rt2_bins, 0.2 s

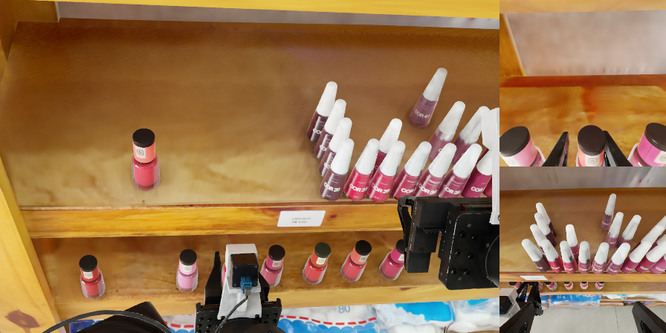R 276 -270 307, 84 2 -54, 1 -100 -1, 95. L 366 -89 60, 100 2 -7, 2 -100 -1, 33. Camera 0 -7 704, 63 -15 -77, -10 -99 11

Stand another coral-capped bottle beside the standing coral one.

0 128 128 128 128 128 128 0 128 128 128 128 128 128 214
